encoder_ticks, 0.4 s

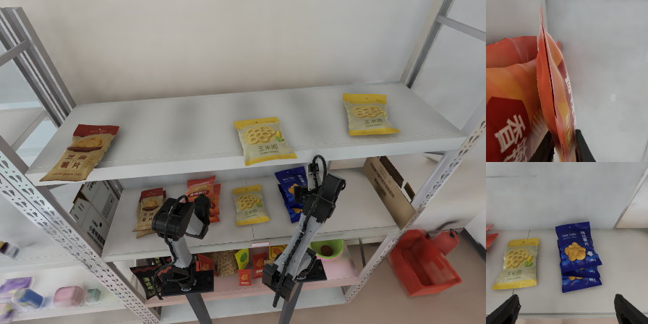R joints -42 38 65 -66 -35 -26, 188 -272 322, 85 0 -53, 0 -100 1, 93. L joints -20 93 17 58 -25 -95, 368 173 102, 95 10 -28, 29 -1 96, 23. Camera -421 8 1068, 72 -4 -69, -9 -100 -3
1565,2482,2784,1293,1655,1751,93,1824,3104,2237,2710,1766,963,23

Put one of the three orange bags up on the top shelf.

1565,2482,2784,1293,1655,1751,93,1828,3109,2233,2715,1771,968,19
